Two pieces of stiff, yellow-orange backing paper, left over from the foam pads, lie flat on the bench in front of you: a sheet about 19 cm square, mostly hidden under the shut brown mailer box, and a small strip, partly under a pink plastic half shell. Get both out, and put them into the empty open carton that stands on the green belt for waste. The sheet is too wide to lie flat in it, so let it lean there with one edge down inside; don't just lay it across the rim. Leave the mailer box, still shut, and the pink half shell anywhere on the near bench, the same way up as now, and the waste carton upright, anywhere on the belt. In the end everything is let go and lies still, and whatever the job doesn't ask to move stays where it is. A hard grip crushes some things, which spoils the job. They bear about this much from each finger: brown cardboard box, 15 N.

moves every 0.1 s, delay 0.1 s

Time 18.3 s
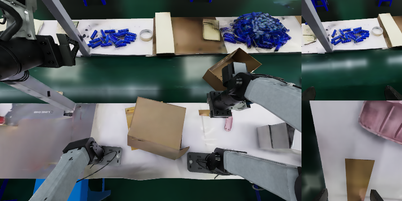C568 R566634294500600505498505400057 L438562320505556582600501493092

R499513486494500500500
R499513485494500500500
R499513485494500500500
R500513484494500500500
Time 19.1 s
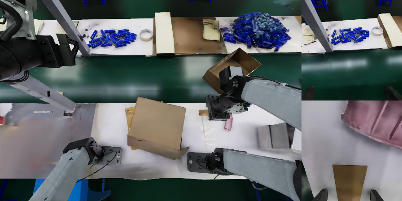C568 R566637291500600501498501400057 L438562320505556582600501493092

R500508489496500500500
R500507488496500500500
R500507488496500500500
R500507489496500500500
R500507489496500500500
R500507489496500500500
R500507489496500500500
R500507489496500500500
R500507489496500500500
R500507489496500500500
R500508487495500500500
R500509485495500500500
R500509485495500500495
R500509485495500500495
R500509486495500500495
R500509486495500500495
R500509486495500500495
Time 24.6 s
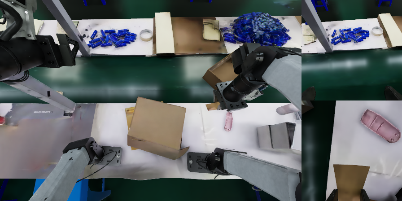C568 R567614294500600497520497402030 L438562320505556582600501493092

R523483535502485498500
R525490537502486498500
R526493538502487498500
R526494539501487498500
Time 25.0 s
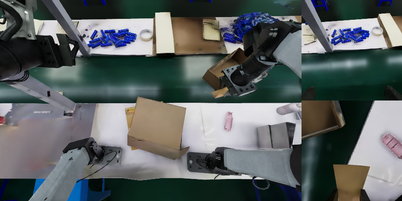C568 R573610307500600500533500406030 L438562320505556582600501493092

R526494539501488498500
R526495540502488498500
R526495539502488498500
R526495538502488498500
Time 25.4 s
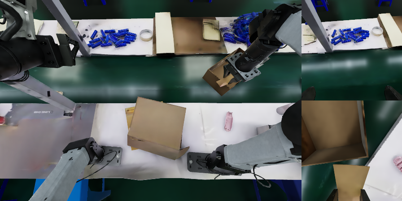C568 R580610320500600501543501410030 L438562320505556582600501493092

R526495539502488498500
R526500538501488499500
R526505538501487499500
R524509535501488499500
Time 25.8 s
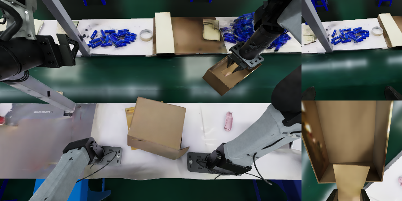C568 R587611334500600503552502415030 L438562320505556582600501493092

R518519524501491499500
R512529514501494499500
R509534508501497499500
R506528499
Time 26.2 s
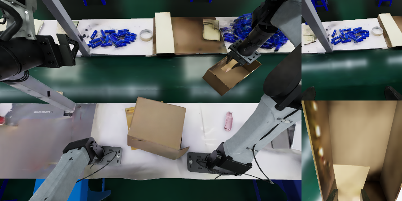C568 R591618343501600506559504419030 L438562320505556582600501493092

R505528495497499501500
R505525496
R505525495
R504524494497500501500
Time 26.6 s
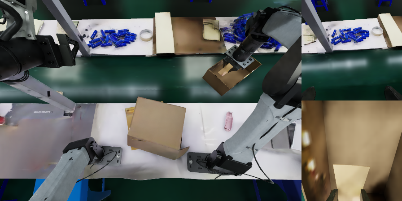C568 R592626343501600506560504420030 L438562320505556582600501493092

R504520495
R504517496
R504515496
R504514496
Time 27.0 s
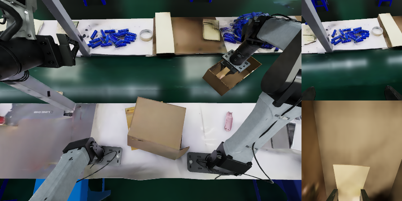C568 R591631343501600505560503420030 L438562320505556582600501493092

R504513496
R504512496
R504512496
R504510496498500500514
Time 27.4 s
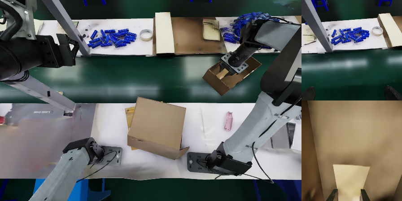C568 R591634343501600505560503420030 L438562320505556582600501493092

R504508496498500500514
R504506496498500500508
R504505496
R504505496
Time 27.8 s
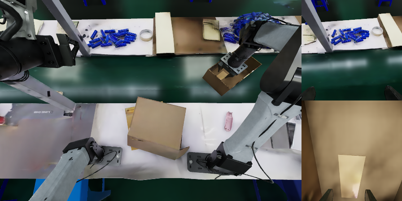C568 R591635342501600504560503420044 L438562320505556582600501493092

R504504497
R503503498
R502501499
hold
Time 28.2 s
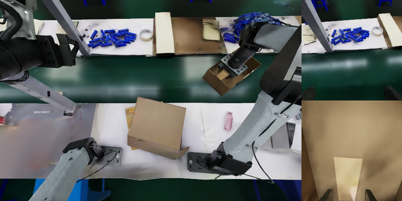C568 R592636342501600503560502420044 L438562320505556582600501493092

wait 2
R501484500 L504508495496501498491
R501469500 L509517490492503496491
R502455505 L512522487490504495495
R504459512506500498500 L511516491493504496500
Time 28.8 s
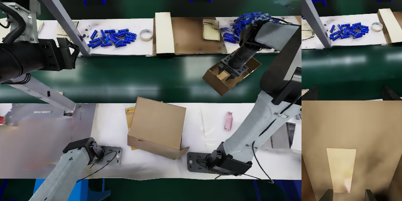C568 R591633339499600497560498420044 L439565318507561579600499493084

R503454511508500498500 L514519491493505495490
R500446508507500498500 L516522489491506494490
R499436508508500498500 L518527485489506493495
R500444512510500497500 L514518490493505494500
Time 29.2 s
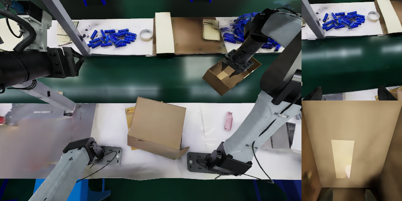C568 R591625338498600495560497420044 L442571314511568572599494490074

R490450506512493496506 L517522488491506493491
R478456497511487497506 L521528483488507491491
R478463493508487497500 L518525485490506492495
R470469492509484497507 L518524486490506492490
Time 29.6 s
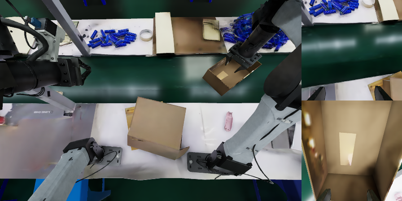C568 R589615338500600500564500423049 L446579310519575563598486487066

R465477487508482497507 L520525484489506492490
R466480486507483498500 L519525485489506492495
R465477486508482498506 L519526485488506492490
R464477485508481498506 L520529483487506491490
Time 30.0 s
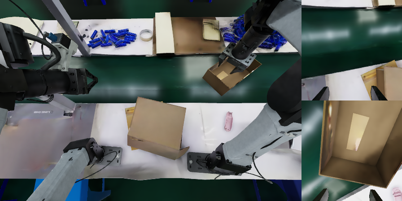C568 R580612333501600504576502435057 L450586305526581553597479485054

R467479486508483498500 L519527484488506491495
R465479487509482498507 L519527483488506491490
R464480484508481498507 L521528482487506491490
R467482485507483498500 L519525483488505491495
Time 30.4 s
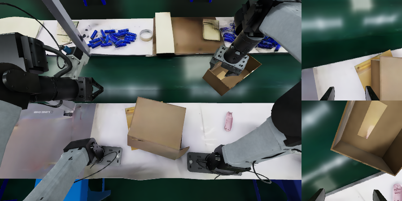C568 R570609328501600508587503450065 L454595300534585541594471483040

R466481486508483498507 L519526483487505491490
R464482484509482498507 L520527482486506490491
R467483485508483498500 L519525482487505491500
R466482484508483498507 L520525481487505491490
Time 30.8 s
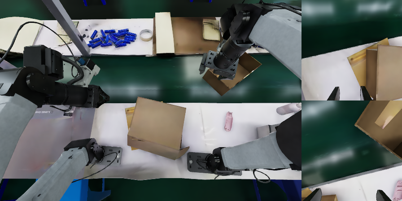C568 R559607322501599511594503467073 L459604295541587526591462484029

R465483484508482498507 L521526481487505490490
R468484485507484499500 L519524483488505491495
R468483485508484499507 L519524483488505491491
R469485484508484499507 L519522484489505491491
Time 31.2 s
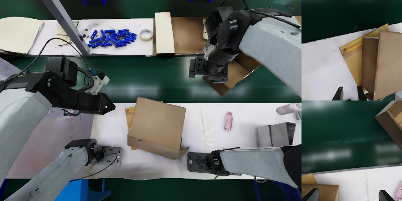C568 R548605317500599515599502485081 L464612289548587512588454485017

R469485484508484500500 L518522483488504491495
R479486490507489500500 L514514488492502492500
R483488492506491500507 L513511490494502493490
R484489492505492500507 L512510491494502493490
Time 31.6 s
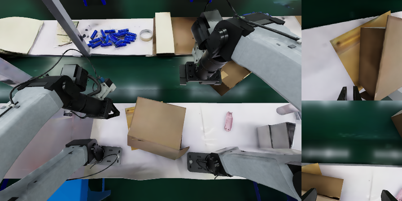C568 R540603312499598518600501500087 L467619285552585501584448487005

R483489491505492501500 L512511490493502494500
R485488492506493501500 L511509491494502494500
R487488493506494501500 L510507492495502495500
R488488494505494501500 L509506492495501495500
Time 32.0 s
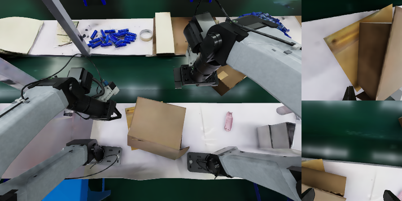C568 R536602310499598519600500507092 L469622283555583495583445488000

R489489494505495501500 L509506493496501495500
R489489494505495501500 L509506493496501495500
R489489494505495502500 L509506492496501495500
R492489495505496502500 L507504493496501496500
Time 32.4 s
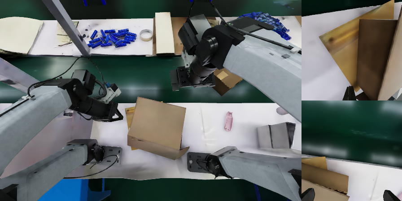C568 R533602309499598520599499512092 L471624282557582492581443489000

R495490496504497502500 L506502495497501496500
R496490497504498502500 L505501496498500497500
R496491498504498502500 L505500497499501497500
R496491498504499502500 L505500497499501497500
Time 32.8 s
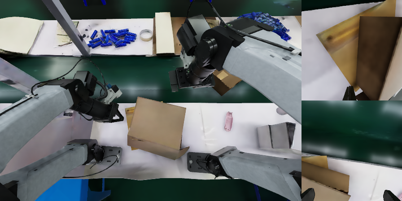C568 R533602308498598520599499514092 L471625281557582490581442490000

R496491498504499502500 L505500497499500497500
R496492498504499502500 L504500497
R498495499 L503500498
hold
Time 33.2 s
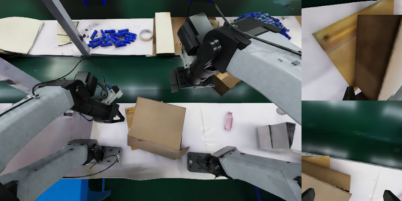C568 R532599308497597524599500515092 L472625281559580489580440490000

hold
hold
hold
L505512497
L509520494500498500500
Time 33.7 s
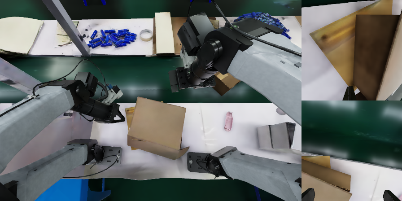C568 R532599308496597524599500515092 L473625281559580490579440490000

L511523490498496500500
L510519490497495500500
L506509494497496500500
L502507497498497500500
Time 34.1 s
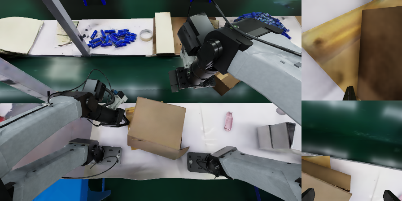C568 R532599308496597524599500515092 L476633278559580491579440490000

L501508501
L501510500
L500510498
L500508499
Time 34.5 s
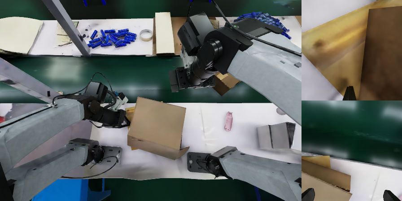C568 R532599308496597524599500515092 L477636278560580492579440492000

L499507499
L498507499
L497508499
L496508499
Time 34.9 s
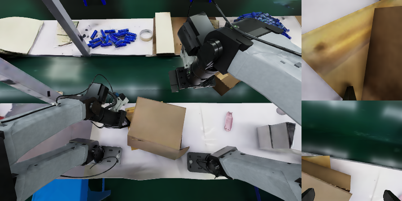C568 R532599308496597524599500515092 L477637278561579492579439492000

L495508498
L495508498500500503500
L495508498500500504500
L494508498500500504500
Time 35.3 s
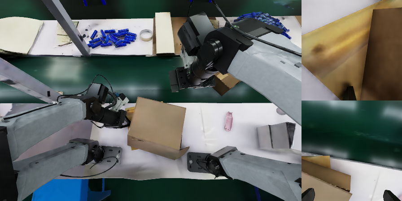C568 R532599308496597524599500515092 L477637278562578492577437493000

L494508498500500504500
L494508498500500504500
L494508498500500504500
L493508498500500504500
L493508498500500504500
L494508498500500504500
L494508498500500504500
L494508498500500504500
L495509503500503504500
L496510508500505504500
L496510514501507504500
L496511519502509505500
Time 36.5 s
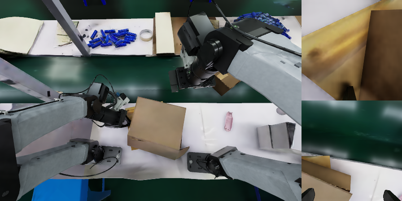C568 R532599308496597524599500515092 L478637279564576489576435493000

L495511522505510507500
L494511526507510508500
L493512530509511509500
L492512534510512510500
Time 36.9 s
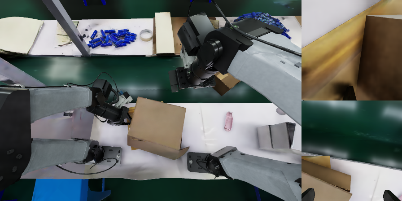C568 R532599308496597524599500515092 L480637280566572479573431494000

L492512538512512510500
L492512542515512510500
L491512546516512510500
L491512549517512510500
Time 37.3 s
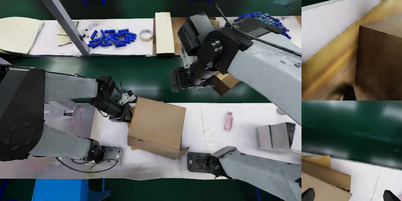C568 R532599308496597524599500515092 L482637282565570470571430491000

L490512550517512510500
L489512549517512510500
L486512540515509511500
L486513533513509512500
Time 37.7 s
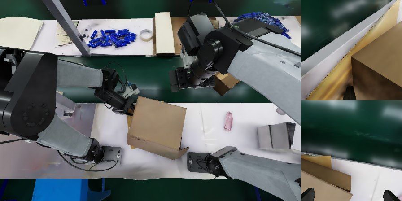C568 R532599308496597524599500515092 L484637290564570469568429481000

L486512530510508512500
L486512530510508511500
L486512529511507510500
L486511529511507510500
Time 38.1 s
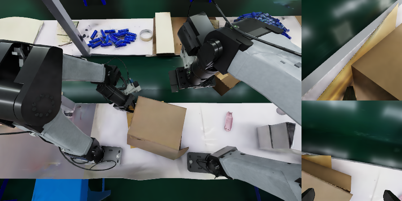C568 R532599308496597524599500515092 L484637293562571467567430477000

L486510529511507511500
L487509529510508511500
L487508526509507510500
L487508521508506509500
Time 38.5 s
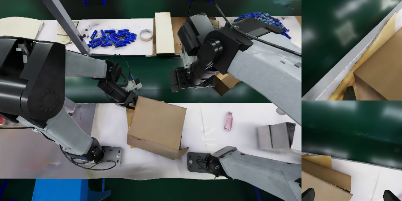C568 R532599308496597524599500515092 L484637297560572467567431472000

L487508517507505509500
L487508514507504509500
L488508513506503508500
L488508512506503508500
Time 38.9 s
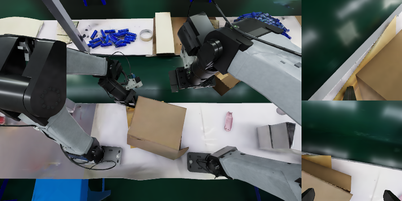C568 R532599308496597524599500515092 L484637298559574467567432469000

L488508512506503508500
L488508512505503508500
L489508510504502507500
L490508507503502507500
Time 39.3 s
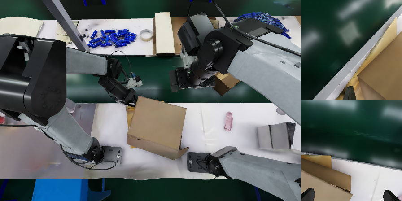C568 R532599308496597524599500515092 L483637299558575468567434467000

L490508507503501507500
L490508507503501507500
L490508507503501507500
L490508507503501507500
L490508507503501507500
L490508507503501507500
L490508507503501507500
L490508507503501507500
L490508507503501507500
R496506501495496505495 L490504507502500505500
R493511502491492511495 L490501506501498503500
R489516502487488516495 L490497506501497501500
